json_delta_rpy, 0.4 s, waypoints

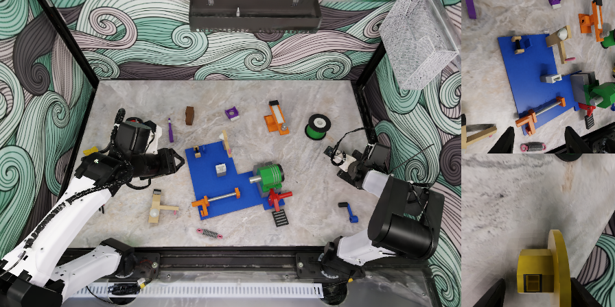R 332 -428 34, 59 -16 -79, 62 -53 58, 61. L 251 155 201, 43 -45 -78, 0 -87 50, 51. Camera -90 0 890, 48 -1 -88, 0 -100 1

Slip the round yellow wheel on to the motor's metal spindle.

{"right": {"position": {"x": 4.0, "y": -1.2, "z": -1.6}, "rotation": {"roll": -0.3, "pitch": 0.1, "yaw": -0.8}, "grip": 0.64}, "left": {"position": {"x": 0.0, "y": 0.1, "z": 0.0}}}
